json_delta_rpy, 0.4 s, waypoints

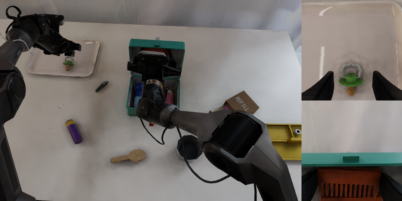R 494 14 156, 100 -3 -8, -4 -100 -7, 79. L 552 352 73, 39 -2 -92, -5 -100 0, 48. Camera 6 10 693, 50 2 -87, 5 -100 1

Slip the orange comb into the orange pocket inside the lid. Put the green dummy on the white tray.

{"right": {"position": {"x": 4.3, "y": -8.5, "z": -3.5}, "rotation": {"roll": 2.0, "pitch": 0.7, "yaw": 0.1}, "grip": 0.38}, "left": {"position": {"x": -0.8, "y": 2.1, "z": 8.5}, "rotation": {"roll": 0.3, "pitch": -0.2, "yaw": 0.4}, "grip": 0.49}}
